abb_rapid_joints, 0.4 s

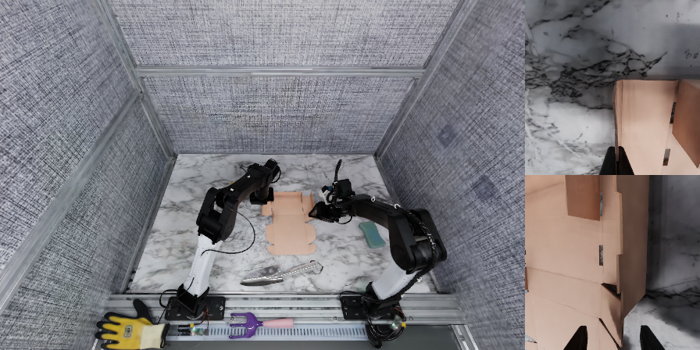R joints 11 99 54 -22 -29 20, 340 -154 39, 24 53 -82, 3 -84 -53, 40. L joints -30 131 109 -62 -4 -33, 408 75 35, 12 1 -99, 4 -100 0, 2. Camera -124 72 881, 64 0 -77, 0 -100 0
T_ROB_R: MoveAbsJ [11.4,98.8,54.4,-22.5,-28.5,19.6], vmax, fine, tool0;
T_ROB_R: g_MoveTo 39.8;
T_ROB_L: MoveAbsJ [-30.5,131.4,109.3,-62.3,-3.8,-32.6], vmax, fine, tool0;
T_ROB_L: g_MoveTo 2.0;

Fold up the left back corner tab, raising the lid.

T_ROB_R: MoveAbsJ [15.0,100.3,54.4,-19.1,-25.6,23.7], vmax, fine, tool0;
T_ROB_R: g_MoveTo 39.9;
T_ROB_L: g_MoveTo 0.0;
